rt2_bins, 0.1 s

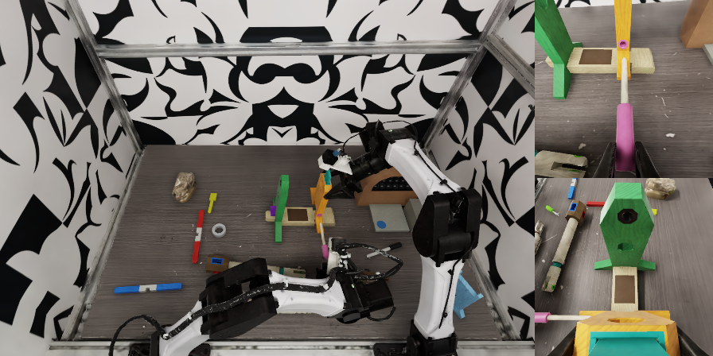R 412 -109 184, -2 75 -66, 100 4 1, 68. L 228 -105 79, 85 6 -53, 3 -100 -7, 15. Camera -126 59 882, 63 0 -78, 0 -100 0

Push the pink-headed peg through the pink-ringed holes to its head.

0 128 127 126 128 129 127 102 129 127 129 127 127 128 255
